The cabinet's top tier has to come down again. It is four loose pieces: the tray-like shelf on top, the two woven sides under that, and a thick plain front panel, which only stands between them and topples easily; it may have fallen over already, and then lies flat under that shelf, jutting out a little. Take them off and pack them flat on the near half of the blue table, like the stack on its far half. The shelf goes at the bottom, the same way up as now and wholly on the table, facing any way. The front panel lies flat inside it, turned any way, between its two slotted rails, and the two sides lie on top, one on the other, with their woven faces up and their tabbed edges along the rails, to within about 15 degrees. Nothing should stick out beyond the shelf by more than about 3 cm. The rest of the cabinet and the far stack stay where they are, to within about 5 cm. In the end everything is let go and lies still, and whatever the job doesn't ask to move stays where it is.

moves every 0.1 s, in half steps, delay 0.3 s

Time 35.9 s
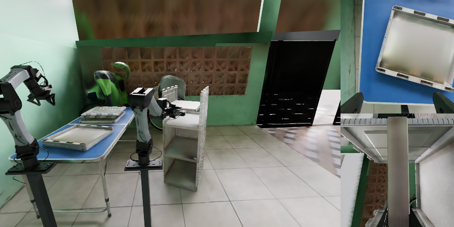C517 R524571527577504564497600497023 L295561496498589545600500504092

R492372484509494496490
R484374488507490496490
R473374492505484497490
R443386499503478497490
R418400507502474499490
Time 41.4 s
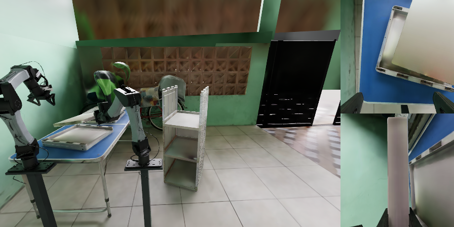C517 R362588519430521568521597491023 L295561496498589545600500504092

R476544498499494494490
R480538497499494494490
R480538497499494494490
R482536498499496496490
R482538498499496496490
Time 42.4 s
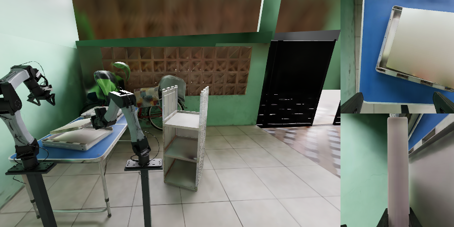C517 R356597519429524566525597492023 L295561496498589545600500504092

R492524500
R494526501
R492526500
R494526501
R494526501
R494526501
R494526501
R494526501
R494524499
R496514499
R496504499
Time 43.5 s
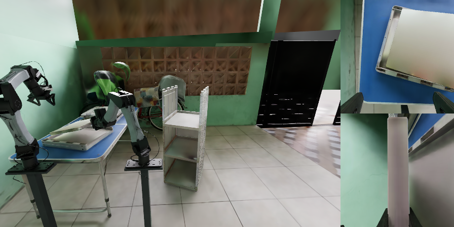C517 R356599519429524566525596491023 L295561496498589545600500504092

R496500499
R497500497
hold
R497502497
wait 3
R497502497
hold
hold
R502516500
R505532503501498502490
R509550504500498502490
R518570504496500499490
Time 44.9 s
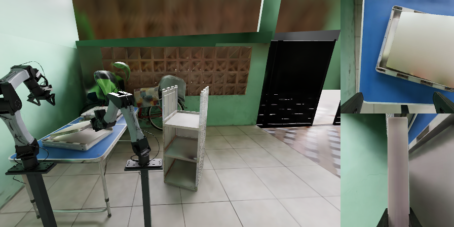C517 R355600519428524565525596492023 L295561496498589545600500504092

R521576499495500497490
R525574498493500496490
R525562498491502494534
R525552500492502492534
R521548499490502483526
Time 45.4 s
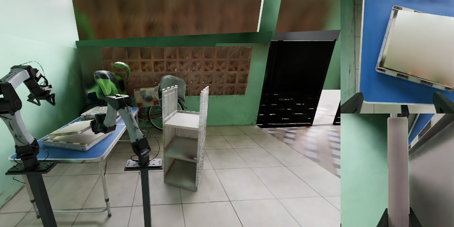C517 R353606519426518565520598496023 L295561496498589545600500504092

R516554500488502473500
R514552501487502466500
R507526506494502472500
R504506509498502475500
R505500512500504473500
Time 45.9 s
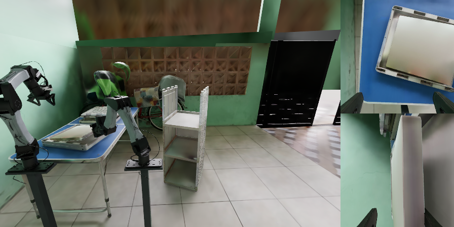C517 R354616518429533562533594488055 L295561496498589545600500504092

R506496510502504474500
R504488509504504476500
R526484502504504482500
R550482495505504489500
R572480490504504493500
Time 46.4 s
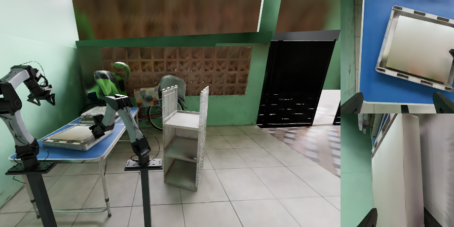C517 R353620519435546560547587485055 L295561496498589545600500504092

R588486486502504492500
R589484488501504494500
R587482488499504494500
R591458490503504488513
R596434494508506483513
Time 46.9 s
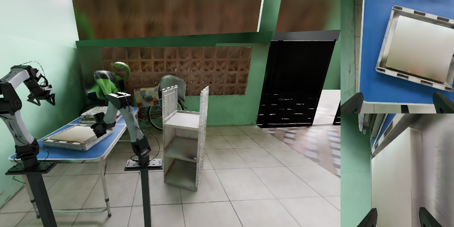C517 R362614517436546562549586487055 L295561496498589545600500504092

R602436503515508479506
R604454510520512476500
R610488512518514469500
R617510511515518462500
R620510514517520461500
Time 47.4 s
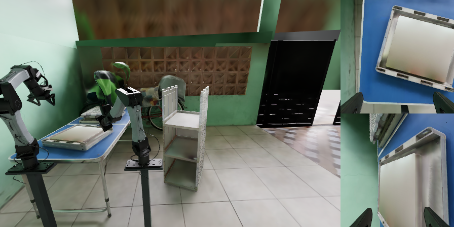C517 R375598518439542567551586492068 L295561496498589545600500504092

R620506514519520461500
R622508514519520461500
R622512512517520461500
R620516512518522459500
R621518510516522459500
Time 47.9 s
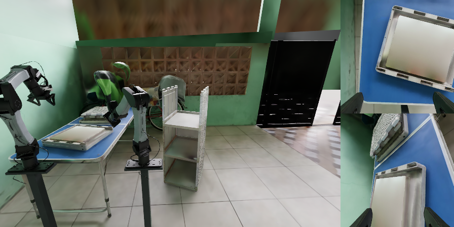C517 R392593522452541578563578498068 L295561496498589545600500504092

R621518508516522459500
R621514508516522459500
R617512507515522460500
R616512507514522460500
R616516505512524460500
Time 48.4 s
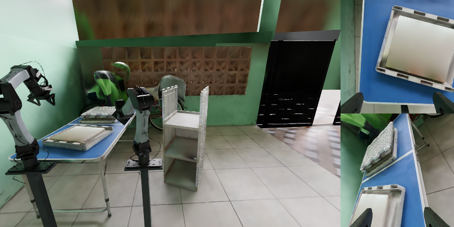C517 R411590526469536588576565500068 L295561496498589545600500504092

R616516503512524460500
R615516500510524459500
R613518498508524459500
R612516497508524459500
R610518497506524458500
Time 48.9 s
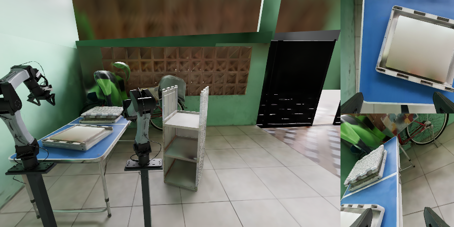C517 R430585530487527595586551497068 L295561496498589545600500504092

R610518497503526460500
R608518495501526459500
R606518494501526461500
R604520494499524461500
R604522496497524462500
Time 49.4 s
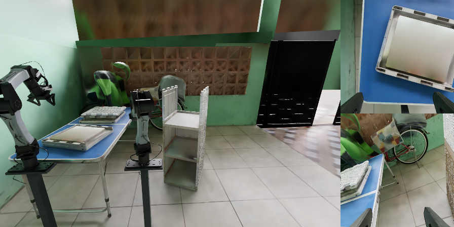C517 R449580533505516599593534489068 L295561496498589545600500504092

R599526497494524464500
R593530499492520465500
R583538505489518469500
R570540506488514474500
R556540507486508480500
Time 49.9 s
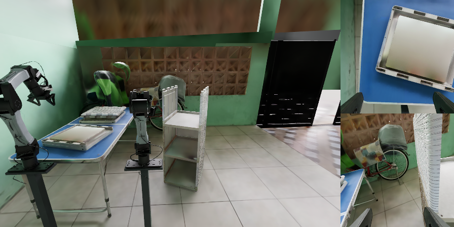C517 R469574536526503597595518474068 L295561496498589545600500504092

R546532507488506483500
R536522506491504488500
R529518507492504490500
R525514506494504492500
R523514505493502494500
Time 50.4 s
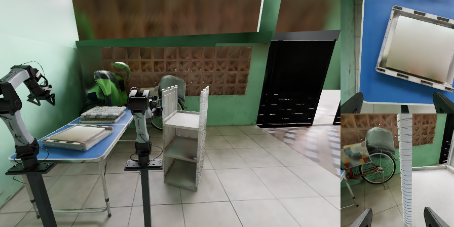C517 R480576538533501594594506467068 L295561496498589545600500504092

R521516505493502494500
R521516507495502497500
R521518507495502497500
R518518504492502498500
R512518501492502498500
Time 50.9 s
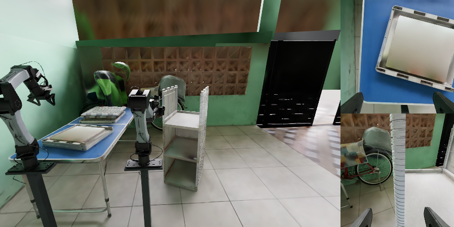C517 R484575540535500594594503465068 L295561496498589545600500504092

R509518498494502499500
R509522498492502498500
R509524496492502500500
R509522496492502500500
R509522496492502500500
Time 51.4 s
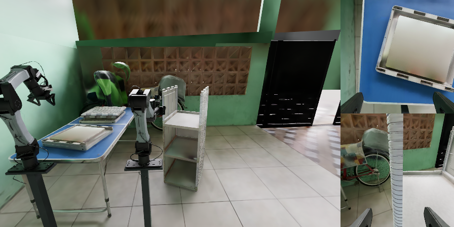C517 R485575541535499594594502465068 L295561496498589545600500504092

R509522496492502500500
R509522496492502500500
R509522496492502500500
R509522496492502500500
R507520496494502501500
R503516497
R501514496
R501514496
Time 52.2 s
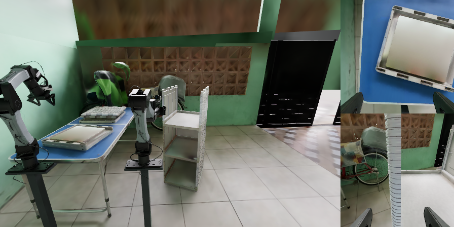C517 R486576541536500593593501464068 L295561496498589545600500504092

R501514496
R501514496
R501514496
R501514496
R501514496
R501512496
R501512496
R500512498
R500510498
R500510498
R501510496
R501510496
R503510513
R504510528498500501500
R509504547
R512482560506500501500
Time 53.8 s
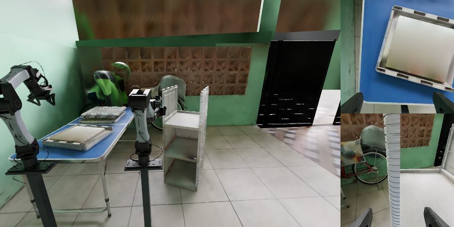C517 R486577541536502593593501464068 L295561496498589545600500504092

R515474565510498502500
R516476563510498502500
R511478548508498502500
R506478534508498502500
R502476519508498502460
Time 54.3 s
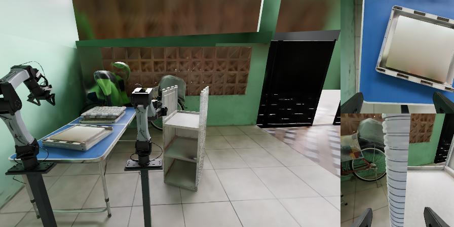C517 R489581553536505593593500464068 L295561496498589545600500504092

R501478513508498502460
R500480508506500501460
R500480508506500501472
R500480508506500501482
R500480508506500501481
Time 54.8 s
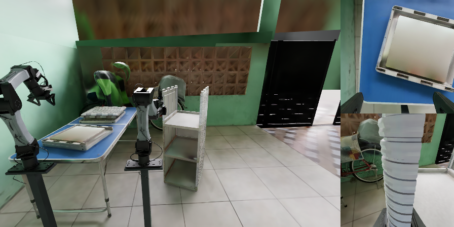C517 R490580555535505593593500465019 L295561496498589545600500504092

R500480508506500501481
R500470508508500502490
R500460510510500500490
R500438510514500501490
R500418510518500500490
R499384506518500500490
R500352502521500499490
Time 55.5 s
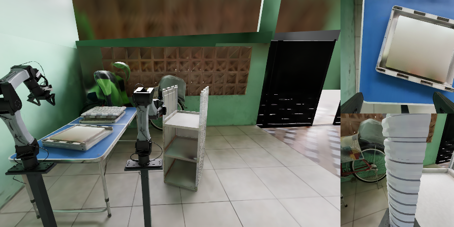C517 R490580556535505593594500465020 L295561496498589545600500504092

R499338498523500499490
R497356495527500498490
R497350493531500499490
R497366493529500499490
R498378491527500498490
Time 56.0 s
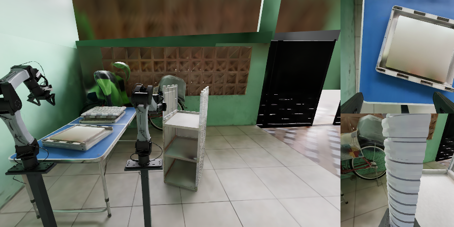C517 R490571557535509593594499465020 L295561496498589545600500504092

R498388491527500498490
R496396489527500498490
R498400489527500498490
R498400489527500500490
R496400489527500500490
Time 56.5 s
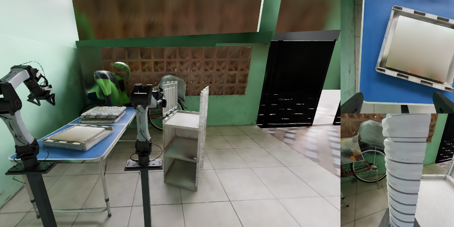C517 R490567558535509593594499465020 L295561496498589545600500504092

R496400489527500498490
R498398489527500498490
R498398489527500498490
R496398489527500498490
R496398489527500498490
R498398489527500498490
R498400491527500498490
R498400491527500498490
R498400491527500498490
R498400491527500498490
R498400491527500498490
R496410489525500500490
R498438491518500500490
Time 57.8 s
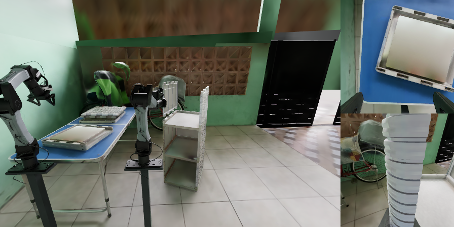C517 R490564558535507593594500465020 L295561496498589545600500504092

R499476496508500502490
R500506502
R499514504
R499514504
R499514504
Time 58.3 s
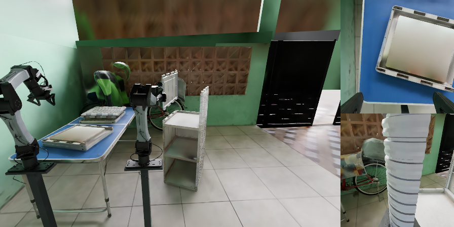C517 R490553556535496593594502465020 L295561496498589545600500504092

R499514504
R499514504
R491514502497496505490
R482516500496494507490
R463518493496486516490
R445518487497480522490
R420518481497472528490
R405528478496468534490
R401544477491466537490
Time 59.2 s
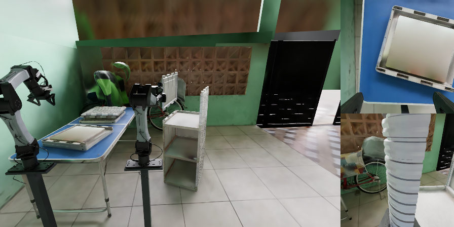C517 R488553555533499594594507467020 L295561496498589545600500504092

R401554477487466538490
R403556477485466538490
R403554475485466538490
R404550473487466538490
R404550471485466538490
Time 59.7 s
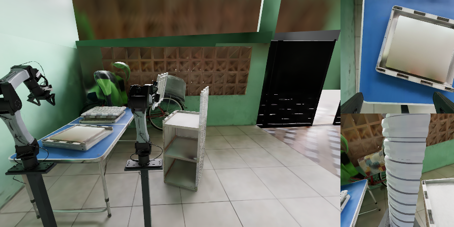C517 R470553551513504599596526486020 L295561496498589545600500504092

R404552471483466539490
R404554471481466539490
R404554469479464536490
R405554467477464536490
R403554465476464533490
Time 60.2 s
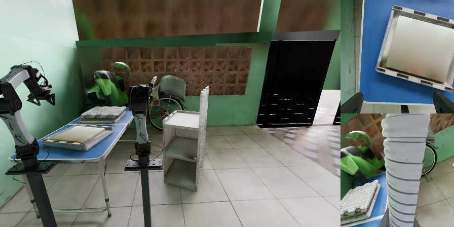C517 R450554546488508599587549506020 L295561496498589545600500504092

R403554465476464533490
R404556463474464533490
R406558462470464530490
R407560460469466528490
R407560460467464527490
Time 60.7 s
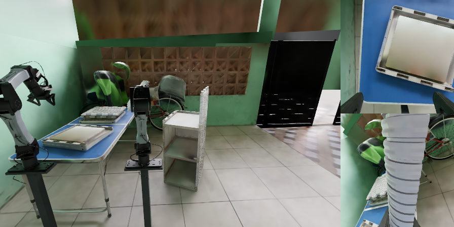C517 R434556541467511594573566518020 L295561496498589545600500504092

R407562460465464525490
R408570462462464522490
R406576463460464519490
R405576465459464517490
R407574466459464515490
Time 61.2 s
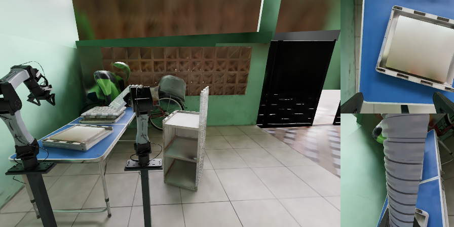C517 R417559534445514582555580523020 L295561496498589545600500504092

R408566464459464515490
R408558464461464516490
R406550463463464516490
R406546462464464514490
R406546462464464514490
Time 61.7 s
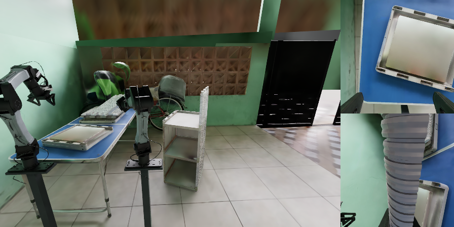C517 R400568527427523564541590515020 L295561496498589545600500504092

R408546462466464515490
R410550462466464513490
R412558463467466511490
R414564463469468509490
R422564465472472506490
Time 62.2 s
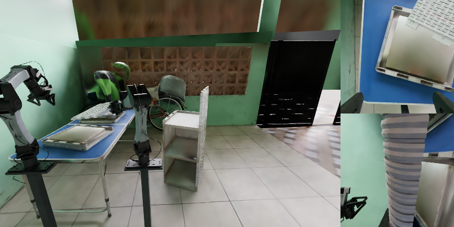C517 R382575521412525541529596504020 L295561496498589545600500504092

R443554472475478502490
R456552479482486500490
R462548487489490502490
R463550489492492500490
R469556491491492496490
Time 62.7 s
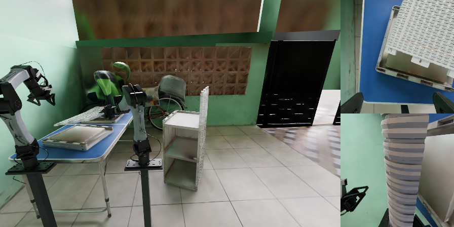C517 R371582517407525527525597495020 L295561496498589545600500504092

R474556490489494495490
R477548493493496496490
R479542493495496497490
R479544493495496497490
R481548493493496494490
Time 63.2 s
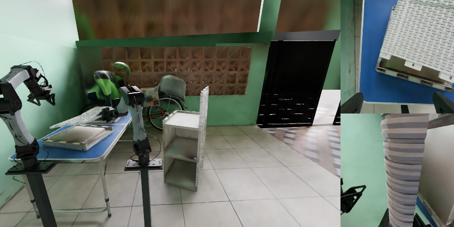C517 R367586516406524524523597494020 L295561496498589545600500504092

R481548493493496494490
R485542494493498494490
R488534497495498497490
R490530498
R491530496495498495490
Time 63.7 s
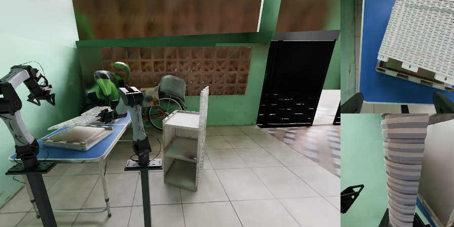C517 R364589515406524523523597493020 L295561496498589545600500504092

R493534496495498495490
R493534496495498495490
R493534496495498495490
R493534496495498495490
R493534496495498495490
R493534496495498495490
R493530496495498495490
R495518497
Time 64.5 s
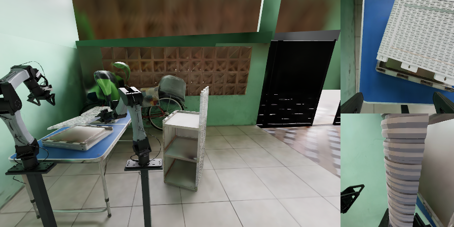C517 R364589515405524523523597494020 L295561496498589545600500504092

R499506498
hold
hold
R494514490
R490526481502496500490
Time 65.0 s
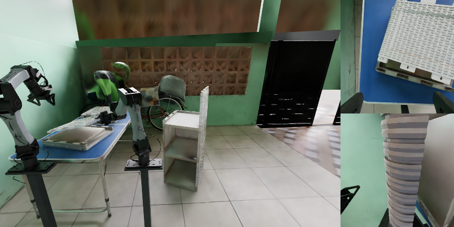C517 R363592515406526521525597492020 L295561496498589545600500504092

R490542473502494500490
R493562468496494499490
R504576472493496496490
R509578478491498494490
R512566482491498494537
R514554485493498496537
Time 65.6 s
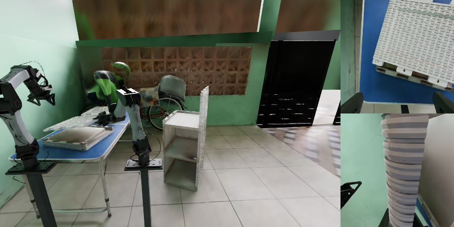C517 R360595512404520520520598497020 L295561496498589545600500504092

R512554484491498488528
R510570484483498475500
R508574485483500469500
R502556490492500471500
R497538495498500473500
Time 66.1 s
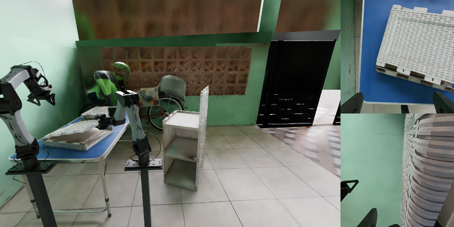C517 R360600512405523519523597495056 L295561496498589545600500504092

R498536500501500471500
R498534501501500471500
R497532503501502471500
R521526499503502478500
R545520494503502486500
